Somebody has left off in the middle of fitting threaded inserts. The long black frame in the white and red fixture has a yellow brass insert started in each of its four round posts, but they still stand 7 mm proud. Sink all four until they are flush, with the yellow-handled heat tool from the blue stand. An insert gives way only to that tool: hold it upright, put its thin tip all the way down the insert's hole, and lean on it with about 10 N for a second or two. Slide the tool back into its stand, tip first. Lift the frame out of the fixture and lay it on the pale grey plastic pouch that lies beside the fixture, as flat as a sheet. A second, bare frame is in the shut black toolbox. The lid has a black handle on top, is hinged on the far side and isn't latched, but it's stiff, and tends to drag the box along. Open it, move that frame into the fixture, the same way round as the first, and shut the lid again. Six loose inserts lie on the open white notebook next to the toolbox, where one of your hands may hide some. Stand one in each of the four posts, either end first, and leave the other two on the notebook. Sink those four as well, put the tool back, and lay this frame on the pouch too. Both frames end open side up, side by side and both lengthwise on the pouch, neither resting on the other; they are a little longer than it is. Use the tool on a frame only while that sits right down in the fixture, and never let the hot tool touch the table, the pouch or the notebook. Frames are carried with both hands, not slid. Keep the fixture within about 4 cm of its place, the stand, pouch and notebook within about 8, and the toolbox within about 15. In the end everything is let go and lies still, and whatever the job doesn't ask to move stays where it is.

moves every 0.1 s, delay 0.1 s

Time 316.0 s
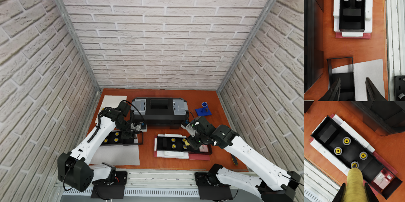C551 R561676320477592530578499563027 L484678328546589498499499400039

R504523496495500496490
R504523496495500496490
R504523496495500496490
R504523496495500495490
R503523496495500495490
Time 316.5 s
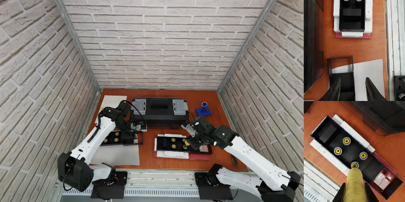C551 R561676320476592530578500563027 L484678328546589498499499400039

R504522496495500496490
R504522496495500496490
R504522496495500496490
R504523496495500496490
R504522496495500496490
R504523496495500496490
R504523496495500496490
R500500500500500500490
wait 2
R500503500
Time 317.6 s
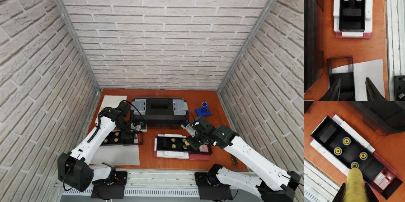C551 R561676320476592530578500563027 L484678328546589498499499400039

R500503500
R500503500
R500502500
R500503500
R500502500
R500502500
R500502500
R500502500
R500502500
R500502500
R500493500
R500484500
R500474500
R501465499500500500490
R502464498
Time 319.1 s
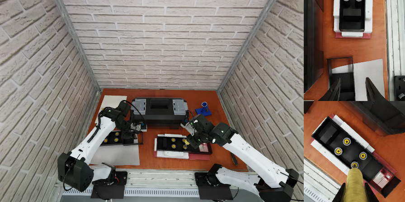C551 R560672321478593529578499563027 L484678328546589498499499400039

R502468498500500500490
R504479501500501499490
R508488502
R518492513502504495490
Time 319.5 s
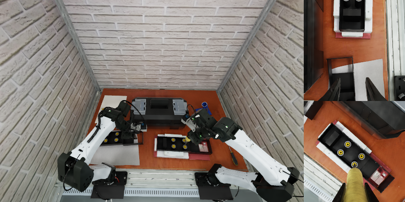C551 R560665322478593529578499562027 L484678328546589498499499400039

R524490524504506494490
R527487533506506493490
R520487525506504494490
R520487525507503493490
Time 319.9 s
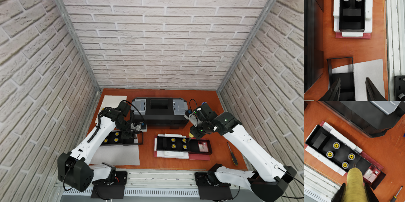C551 R567665331487594531584494554027 L484678328546589498499499400039

R522486529508504493490
R526484536508505492490
R521486530508504493490
R518486531508504493490
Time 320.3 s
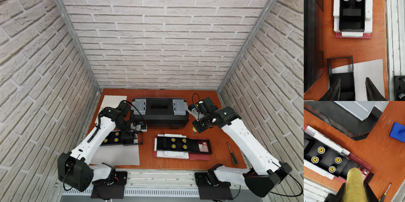C551 R573664338494594534586487550027 L484678328546589498499499400039

R518485533509504492490
R520483541510506492490
R521482547511508491490
R519482548511508490490
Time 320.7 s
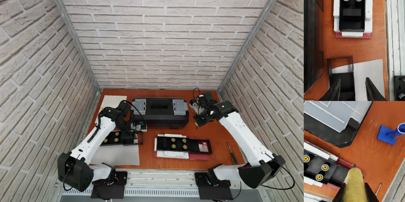C551 R578664350504592538587478544027 L484678328546589498499499400039

R518481548511508490490
R516481548511508490490
R515481548511509489490
R514480549511509489490
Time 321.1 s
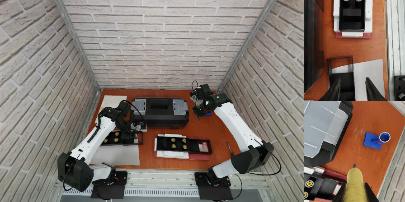C551 R581662363514590542587469537027 L484678328546589498499499400039

R511482534509507492490
R512482534509508492490
R512481535509509492490
R511481539510510491490
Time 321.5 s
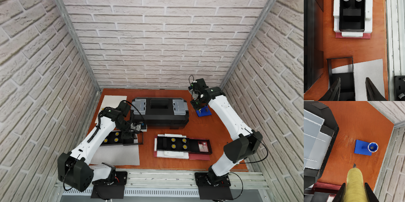C551 R583661375523586546586460532027 L484678328546589498499499400039

R512485535508510491490
R512487528507510492490
R512484523507509493490
R512484517506508494490
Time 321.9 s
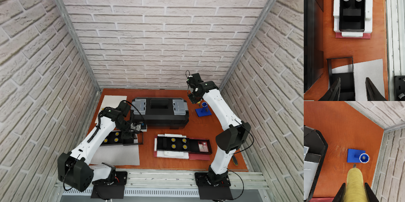C551 R583660387531582549585453524027 L484678328546589498499499400039

R512485512505507495490
R513490508504506496490
R513494504503506496490
R513496503503505497490
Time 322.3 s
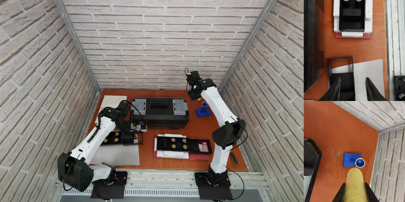C551 R584659392535579549584450521027 L484678328546589498499499400039

R512497504503505497490
R512500505503504498490
R511500505502504498490
R509499504502504498490
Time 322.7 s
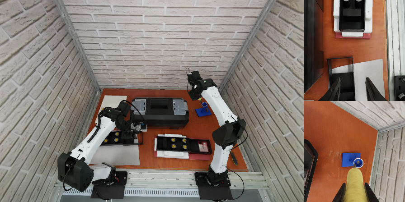C551 R587660393537579549584449519027 L484678328546589498499499400039

R506495503503503498490
R505493502503502498490
R505492502503502498490
R505493501503502498490
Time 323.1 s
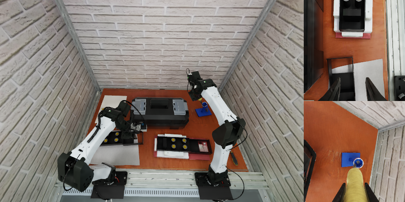C551 R587661393537579548584449519027 L484678328546589498499499400039

R505493501503502498490
R504493501503502499490
R503494500
R502496500
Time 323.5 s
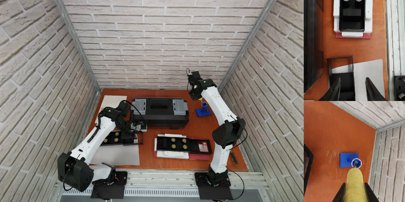C551 R588660393539578549583448517027 L484678328546589498499499400039

R501496500
R500496499
R500497499
R500497499
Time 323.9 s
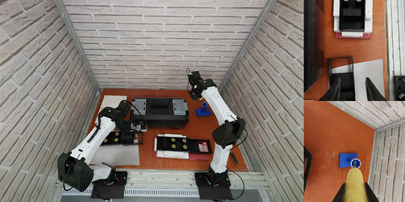C551 R588660394540578549584447516027 L484678328546589498499499400039

R500497499
R500497499
R500497499
R500497499
R500497499
R500497499
R500497499
R500498499
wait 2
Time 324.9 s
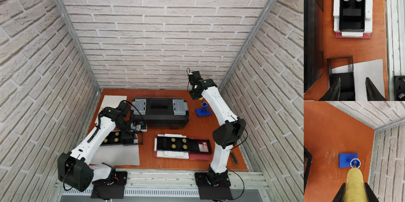C551 R588659393539577550584447515027 L484678328546589498499499400039

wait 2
R499502500
R505509501498500500490
R511516501497501500490
R515525503496501500490
R516529504496500500490
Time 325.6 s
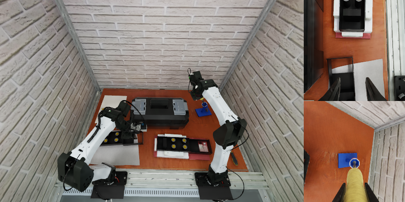C551 R591661394540578548584448514027 L484678328546589498499499400039

R513529507497499500490
R512528507
R513529507498498500490
R513529506498498500490
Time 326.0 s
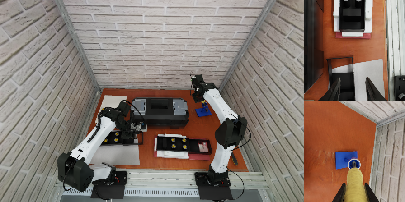C551 R596670395541579546584448513027 L484678328546589498499499400039

R508520504497497500490
R508519503497497500490
R507518503497497500490
R508521503497498500490
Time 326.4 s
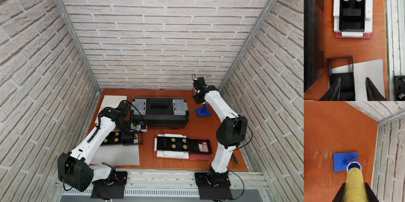C551 R600676396541579545585449513027 L484678328546589498499499400039

R505516502497498500490
R504515502497498499490
R504516502497498499490
R505518502497498499490
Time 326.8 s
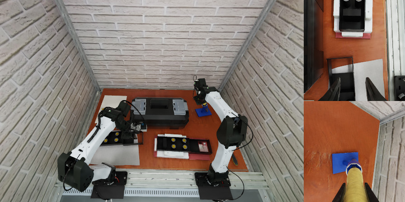C551 R602679397540580545585450513027 L484678328546589498499499400039

R505518502497498499490
R505517502497498499490
R505517502497498499490
R504516502497498499490
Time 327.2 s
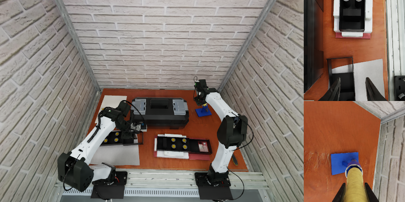C551 R603682397540580544585450513027 L484678328546589498499499400039

R503514502497498499490
R502512501497499499490
R502511501497499499490
R502511500497499499490
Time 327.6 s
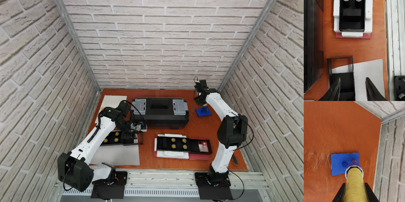C551 R604682397540580545586450514027 L484678328546589498499499400039

R502511501497499499490
R502511501497499499490
R501510500497499499490
R501510500497499499490
R501508500
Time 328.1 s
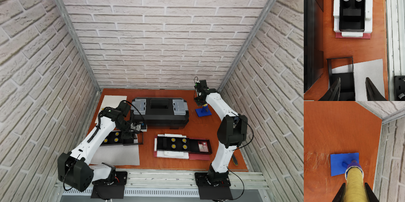C551 R604683398540580544585450515027 L484678328546589498499499400039

R499505499
R498502499
R498502499
R498502499
R499502499
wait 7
R500501499499500499504 L506502501500493500500
L513504501500487501500
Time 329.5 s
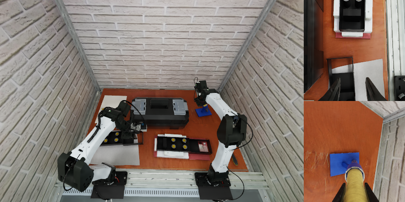C551 R605684398540581543585450516027 L484678328546589499499499400039

R501501499499501500514 L519507501500480501500
R501501499499501500513 L522507503500476501500
R500500499500500500528 L521506507501472501500
R498496499501500501520 L521506511501470501500
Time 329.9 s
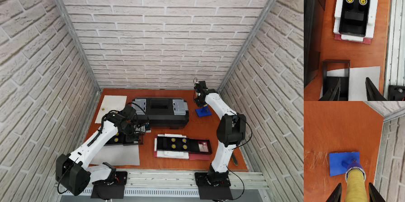C551 R605686397541581541584449516047 L491681325544590504515497401039

R491481495504499501513 L521505512502469501500
R484469490506499501500 L520505512502469501500
R484467490507499501500 L514503512502475500500
R479457486510499501500 L513503513502475500500
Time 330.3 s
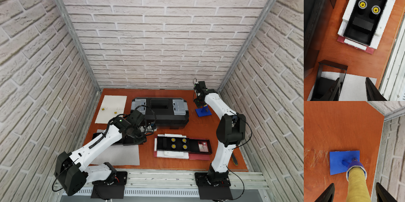C551 R604685396542581542584448517060 L497683325541591512535497406039

R478452483511499501500 L515505512502474500500
R484462485509500501500 L513506510502479501500
R490475474507502504500 L515507510502478501500
R495488464505504508500 L516507512502475501500
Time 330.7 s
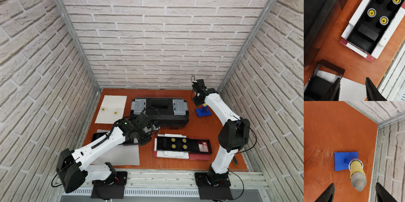C551 R597674393540577549584447514060 L503684325537591519553496415039

R500499455503505510500 L518507511502473501505
R499500456505504513500 L520504511503474500505
R498500465506503513500 L517499514504476499500
R498503468506503514492 L518495515505477498500
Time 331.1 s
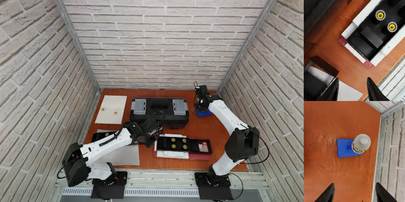C551 R599677377538581546587452512060 L507689325528593523569497428043

R498505470507504514492 L518495515506477498500
R500507469506504514495 L518496513505479498500
R501507467506504515494 L517497512505479498500
R500506468507504515494 L517497512505479498500
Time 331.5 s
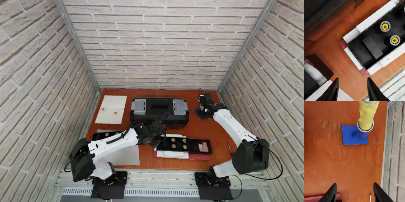C551 R600681366532583545591460509051 L512689325524593528579498439043

R500508466506504515500 L517497512505479499500
R497504478506503512500 L513496511505483499500
R497505478506502513494 L511497510505483500500
R497507475505503513494 L510498509504483500500
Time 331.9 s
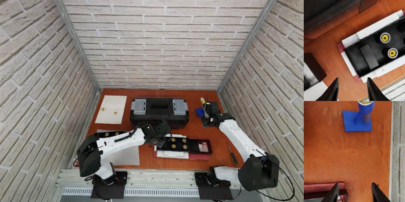C551 R602686355525586545595469504045 L517690326519593532588498453043

R500512466504503514500 L513499509504482501500
R498506475505502512500 L509499508504485501500
R497507474504502512494 L508499508504485501500
R497510471504502513494 L508499507504484501500
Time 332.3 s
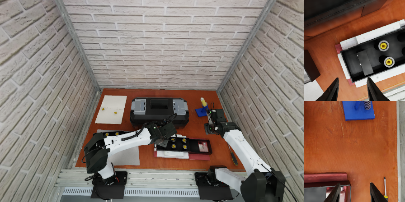C551 R604689345521587545597477500041 L521691327515593534593498464043

R498515463503502514500 L512500507504482502500
R497510472503501512500 L509500507504485502500
R495510473502500512494 L506502506504485502500
R495511474501499511494 L503502507504485502500
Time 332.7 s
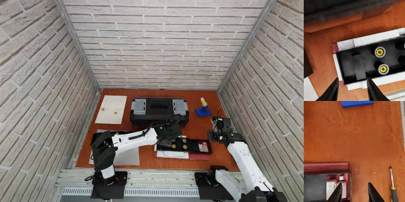C551 R606693334514587546599487494034 L525692327510593535597498477043

R496514471500499511500 L505502507505486502500
R494512474501498510500 L506502506505487502500
R492508482501496508500 L503501506504490502500
R491510489501495506500 L501503506504493502500
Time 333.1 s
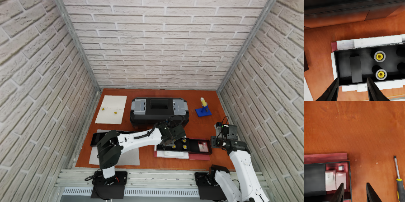C551 R608697326510588546599494490032 L527694327506593536599498487043

R491511495501495505500 L499505506505495502500
R492513497501496504500 L499508506505496503500
R493510499503497504500 L499509506505497503500
R494507502504497503500 L499511506504497503500
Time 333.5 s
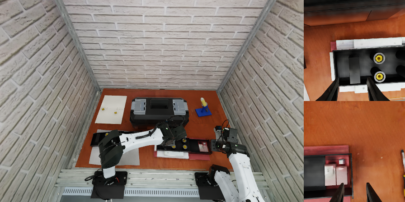C551 R606702323507590542600497491032 L528695327505593536600498491043

R495505504505497502500 L499512505504498503500
R495505505505497502500 L498512505504498503500
R496504505505497502500 L498512505504498503500
R496501505505497502500 L498510505504498503500
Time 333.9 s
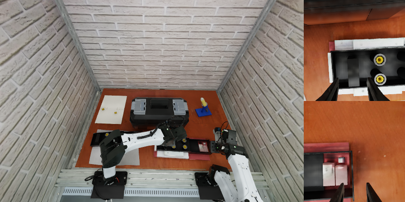C551 R606705322506590542600497492032 L529697328505593536600498492043

R496498506505498502500 L498507505504498503500
R495497506505497502500 L497506504504498503500
R495497506505498502500 L496505504504499504500
R495497506505498502500 L496505504504499504500
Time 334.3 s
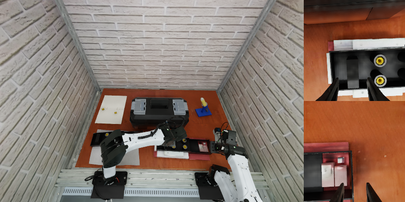C551 R607705322506590543600497492032 L529697328505593536600497493043

R495497505505498502500 L496505504504499504500
R496497504504498502500 L497505504504499503500
R497498503503498502500 L497503503503499502500
R498499502 L499501502
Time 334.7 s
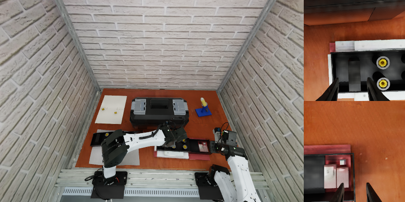C551 R605704323504588547600499493032 L528699328502592539600501493043

hold
hold
hold
hold
